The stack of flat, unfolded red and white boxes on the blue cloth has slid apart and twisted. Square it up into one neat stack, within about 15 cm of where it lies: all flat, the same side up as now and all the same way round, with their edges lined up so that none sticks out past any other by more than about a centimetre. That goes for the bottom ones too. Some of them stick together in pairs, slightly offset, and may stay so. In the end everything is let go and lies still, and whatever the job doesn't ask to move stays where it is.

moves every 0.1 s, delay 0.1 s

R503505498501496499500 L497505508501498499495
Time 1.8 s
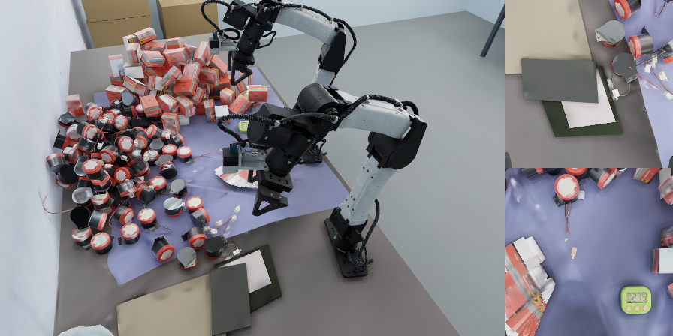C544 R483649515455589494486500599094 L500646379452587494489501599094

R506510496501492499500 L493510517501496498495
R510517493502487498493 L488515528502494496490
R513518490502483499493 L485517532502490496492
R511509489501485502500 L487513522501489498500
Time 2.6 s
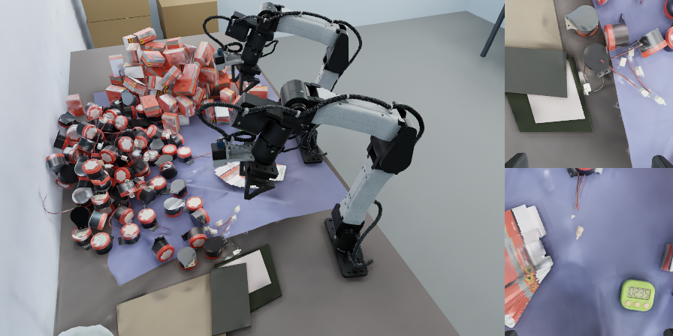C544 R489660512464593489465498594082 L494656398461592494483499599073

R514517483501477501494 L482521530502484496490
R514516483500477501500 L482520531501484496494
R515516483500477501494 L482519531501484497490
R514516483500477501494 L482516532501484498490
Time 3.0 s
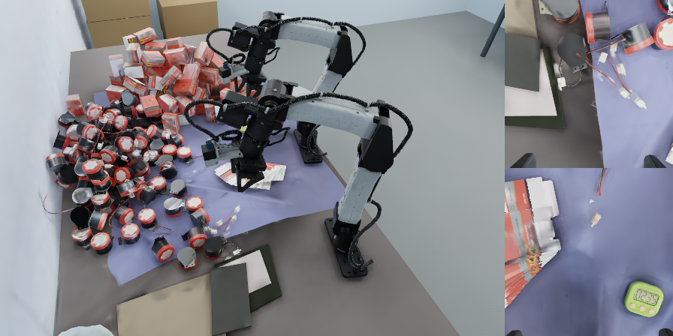C544 R494667509470594485448497585075 L490665410470595492473500596060

R515517483500477500500 L480513532502484499494
R515517483500477500494 L480511533502485499490
R515517484500478500495 L480513533502485499490
R515518484500478500500 L482514534502486498495
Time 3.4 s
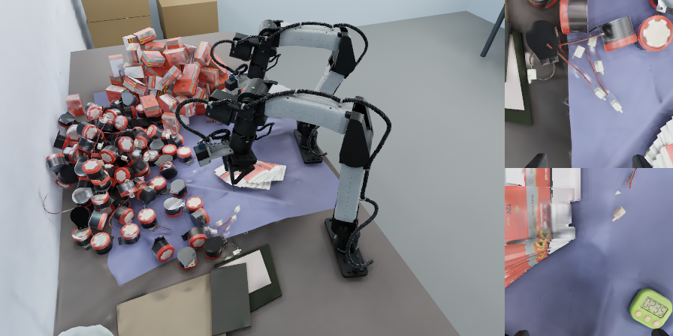C544 R498674506476595481432498573067 L484672422475596491463499593046

R516518484500478500494 L483515534502486497490
R516518485500478500494 L483515534501486497490
R515518485500478500500 L485516534501486496494
R515519485500478500500 L488519534501487495500
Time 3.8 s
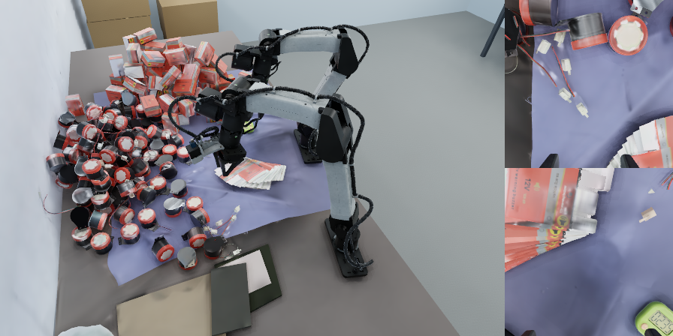C544 R502681503483596480419498559061 L477678434478597491453498588036

R515520485500478499500 L490520533501487494500
R515520486500478499500 L493521533501487492500
R514520488500478499500 L495523533501488491500
R514521488500478499500 L499526532501488489500
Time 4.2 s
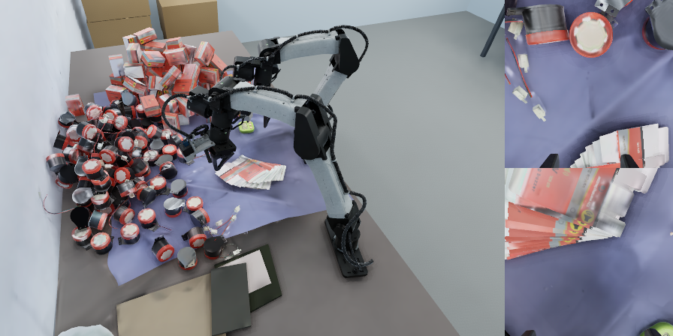C544 R505688500490597479409499541061 L470684446481598492445496583036

R511515491499483499500 L505520521500491490500
R510514492499489500500 L507520517499493491500
R509514493498493500500 L508518515499495492500
R509512493498495499500 L508514512499497494500
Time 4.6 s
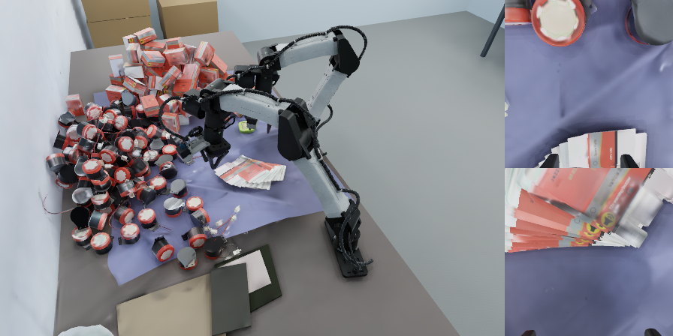C544 R507694498492597479405499530061 L467691454485599493439496579036

R508510494498497500500 L508516512498498494500
R507508493498497501500 L508517510498499494500
R507507494498498500500 L506515508498499495500
R507506494 L506515508498499495500
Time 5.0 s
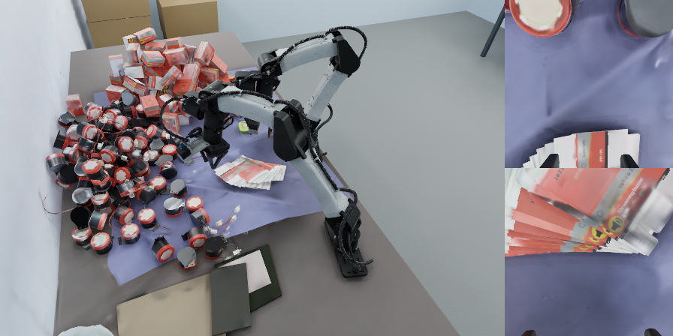C544 R508697497493598479404499528061 L467695457487599492439498579036

R507505495 L504512509499499496500
R508506495 L503510509499499497500
R508505496 L504510509499499497500
R507504496 L504510508499499497500
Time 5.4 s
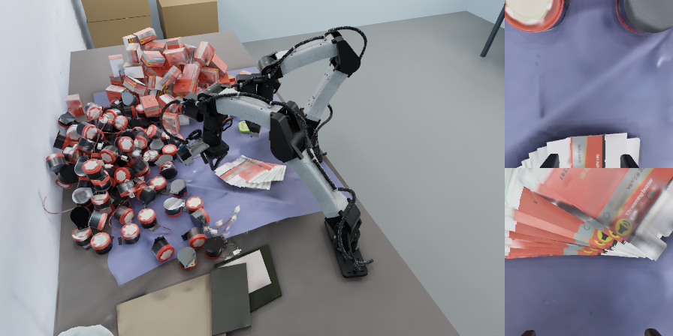C544 R509699497493597479404499527061 L467698459488599491438499579036

R507503496 L503509508499499497500
R508503496 L502509508
R508504496 L503510508
R508503496 L505508505499499497500
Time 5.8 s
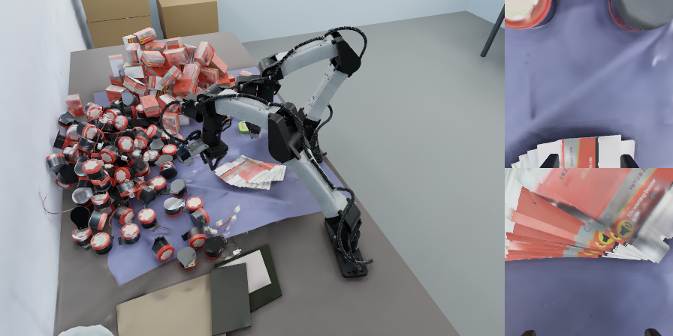C544 R509700497493597479404499527061 L466700461488599492438499579036

R507501496 L506506504499499497500
R507500496 L506505503499499497500
R507500497 L505505503499500497500
R507500497 L505505503
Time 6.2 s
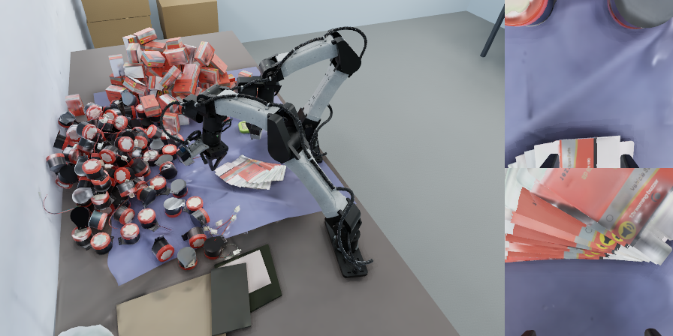C544 R509701496493597479404499527061 L466700461488599491438499578036

R508500497 L505505503
R507500497 L506504502499500497500
R505500498 L507502500499499497500
R503500498 L506500498
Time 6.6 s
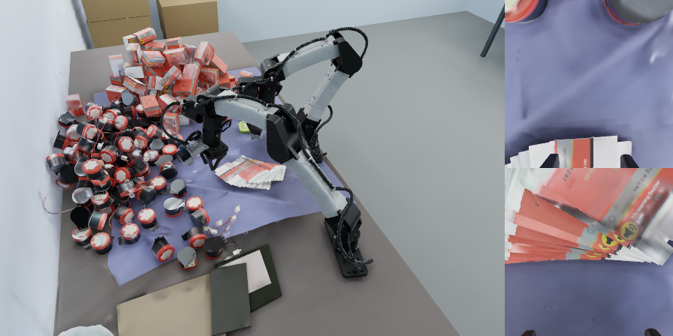C544 R510700496492597478404498527061 L466701463489599492438499579036

R503500498 L505500497
R502500499 L503500497
R502500500 L502500497
R502500500 L501500498
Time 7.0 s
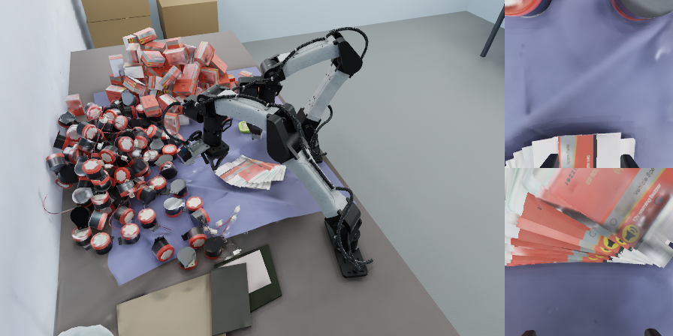C544 R510700496492597477404499528061 L467701462490599491438501578036

R502500500
R502500501
R502500501
R502500501
hold
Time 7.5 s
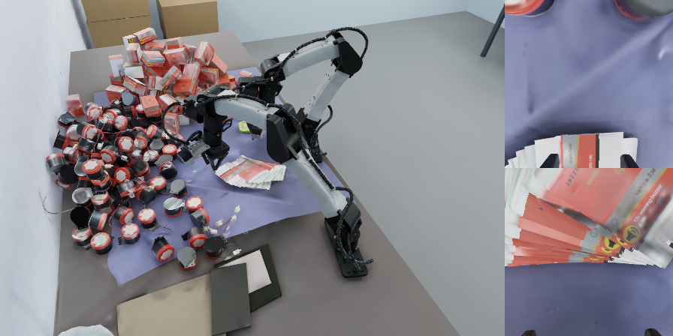C544 R510700496493597477404499528061 L467701462491599491438501578036

hold
hold
hold
hold
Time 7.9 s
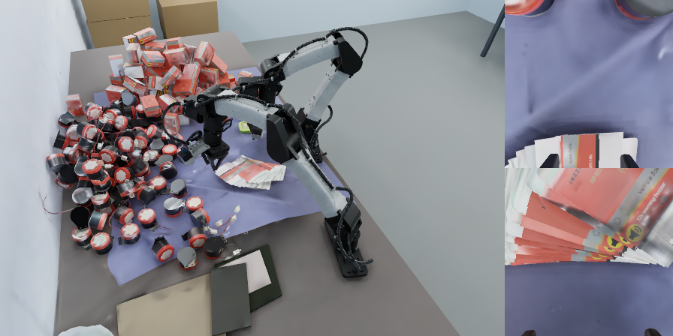C544 R510700496493597477404500528061 L467701462491599491438501578036

hold
R496505498499500504500 L493506505502500504500
R493510496499501507500 L486510510505500507500
R495520494499501508500 L486522510505500507500
R495526492498500508500 L485526511505500508500
R495529493498501507500 L489525508505500507500
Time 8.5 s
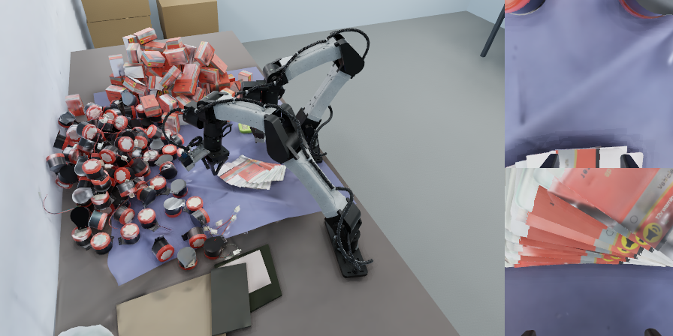C544 R514707495494597477404500527061 L467710462492599490438503578036

R493529494499501506500 L491520507504500507500
R489517494499501507500 L490507507505500507500
R487514495499501507500 L490502507504500507500
R488514497499501506500 L492502507504500506500
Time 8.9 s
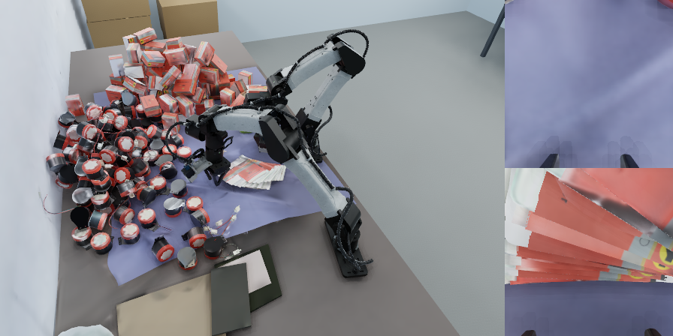C544 R516714494493597476404499526061 L467719462492599490438503578036

R490513498500501504500 L494501505503500505500
R492514498 L496503504503500504500
R491513498500501502500 L495502504503500504500
R493512499 L496502504502500504500
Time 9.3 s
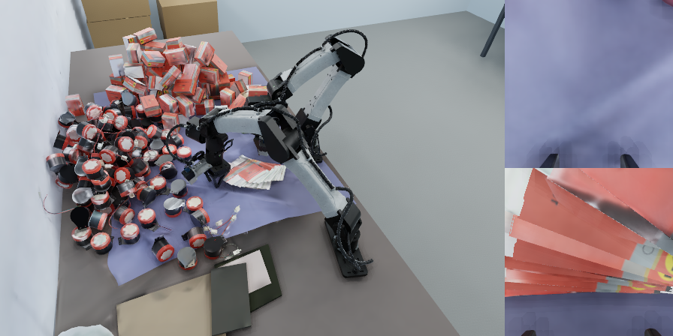C544 R516718494493597476404499526061 L468722461492599490438503578036

R493510499 L496501504502500504500
R493509499 L496504503502500503500
R494509499 L497505503502500503500
R496509499500501501500 L498507502502500503500
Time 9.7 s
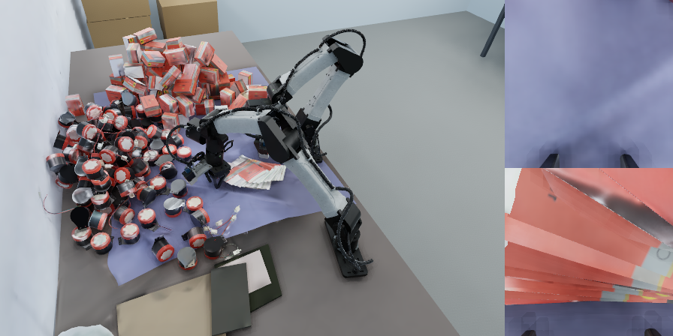C544 R516721494493597476404500526061 L468722461492599490438503578036

R497508500501501500500 L499508502501500502500
R498508500 L500510501
R497506500 L500509501
R497506500 L500509501
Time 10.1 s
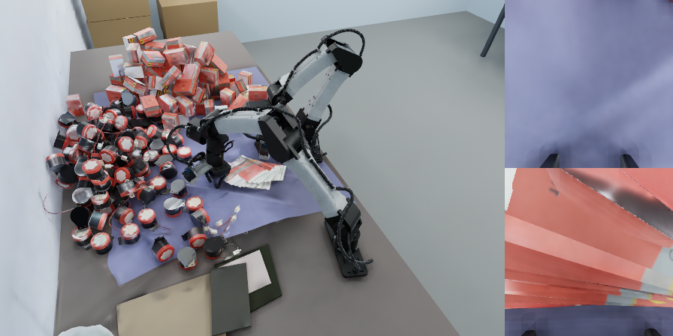C544 R517722494494597477404500527061 L468722461491599490438502578036

R497506500 L500509501
R497506500 L500509501
R497506500 L500509501
R497506500 L500509501
R497506500 L500509501
R497506500 L500509501
R497506500 L500509501
R497506500 L500509501
R497506500 L500509501
R498507500 L500509501
R498507500 L500509501
R500502500501501499500 L502502500500500500500
R503497501501501498500 L504495499499500499500
R499497500501501499500 L502495500500500500500
R495496499500501501500 L499495502501500502500
R495496499 L503494505
R495497499 L506494507502499502500
R495497499 L510494508503497501500
R495497499 L514493509504496500500
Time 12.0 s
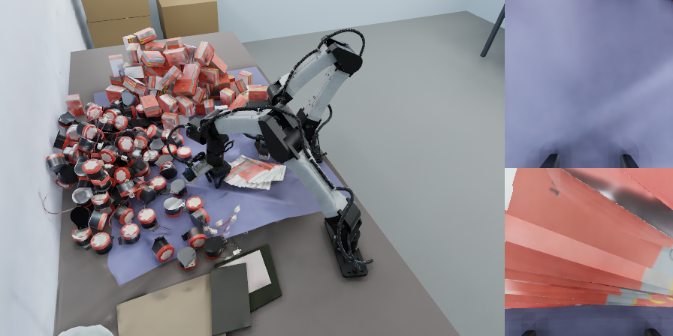C544 R517722494494597477404500527061 L468722462491599490436502577036

R495497499 L518493507505494499500
R495497499 L519493504506492498500
R495497498 L520493502507491498500
R496497498 L520493500507490498500
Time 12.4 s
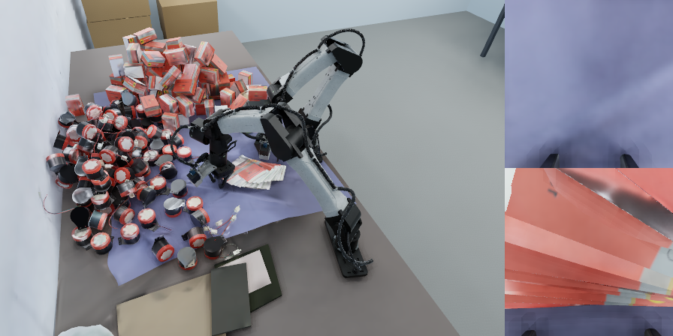C544 R516721494493597477404500527061 L472722461493599492431501572036

R497498499 L519493499507489498500
L518493499507488498500
L517493499507488498500
L517493498507488498500
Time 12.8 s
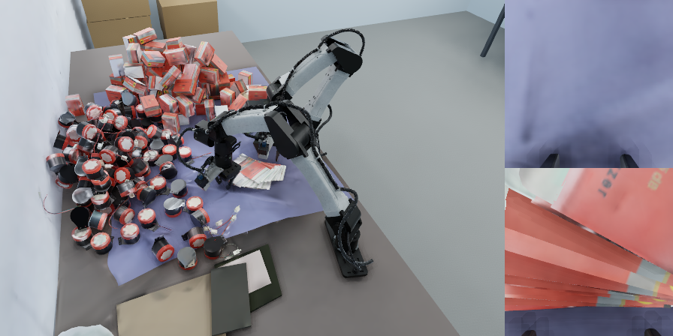C544 R515721494493597476404499528061 L478722460497600496423501564036

L518493500507488498500
R500501500 L519493501508488498500
R499501500 L519492502510488497500
L518492502513489496500
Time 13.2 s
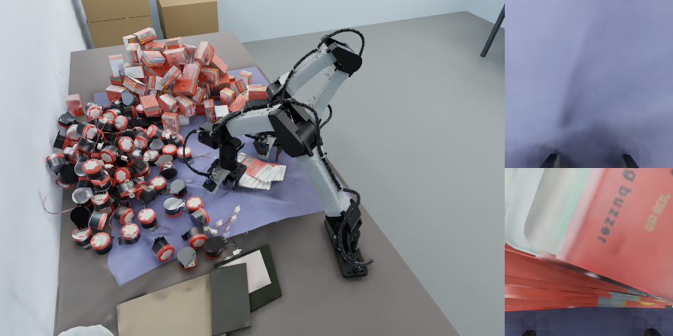C544 R516721494493597476404500527061 L483722459501600500417501555036

R498500499 L517491503514489496500
R497500497 L516491504515488496500
R496500496 L515491504514488496500
R496501497 L515491504515488497500
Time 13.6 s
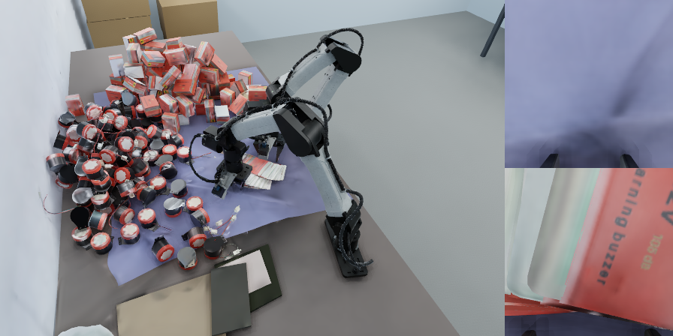C544 R516721493494597476404501527061 L488722459505599510411500546036

R495501497 L515491503514488497500
R494501497 L517492501513489497500
R494500497500501503500 L510492503510492499500
R493500497500501503500 L510493502508493499500
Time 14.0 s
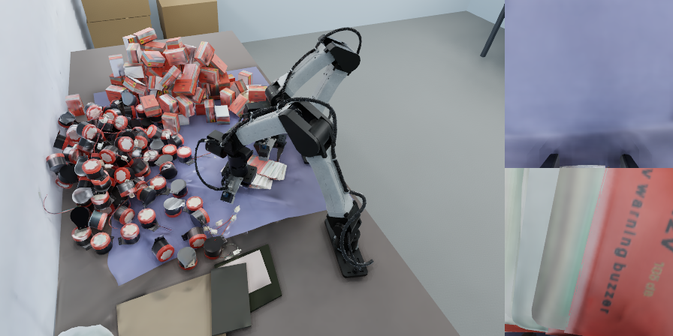C544 R517722492496597477404502527061 L493722458507598519407500536036

R493500496500500503500 L509493503507494499500
R493500497500500503500 L509494502507495499500
R493500497500500503500 L510494501505496499500
R493500496499500503500 L511495500505497499500
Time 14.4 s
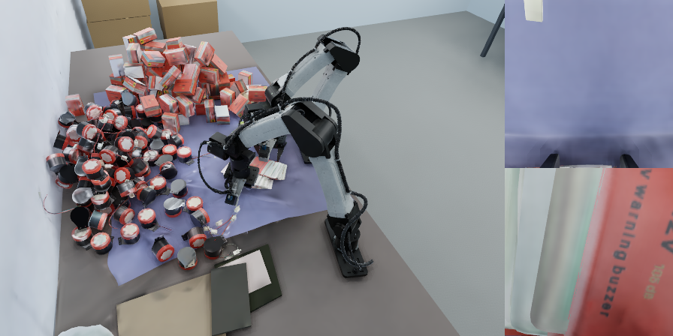C544 R517722492496597478404502528061 L494722458507597522405500531036

R493500496499500503500 L513496499504497498500
R493500496499500503500 L514497498503497498500
R494500496499500503500 L513498498503498498500
R494500496499500503500 L512498498502499498500
